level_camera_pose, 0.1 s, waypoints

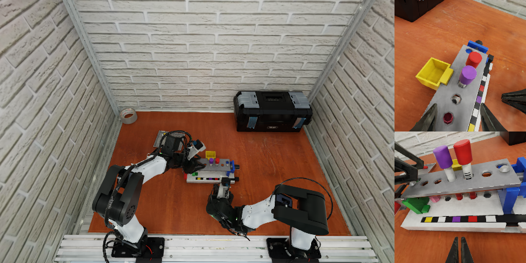R 89 843 354, -18 38 91, 97 24 9, 3. L 22 786 447, 80 56 22, 36 -17 -92, 51. Camera 895, 1 78 62, 100 -1 0
R522711338482538591597524509003 L505696362580556522536483408051

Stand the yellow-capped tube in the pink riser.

R522711339482538591597524509003 L505687363584549522533486407052
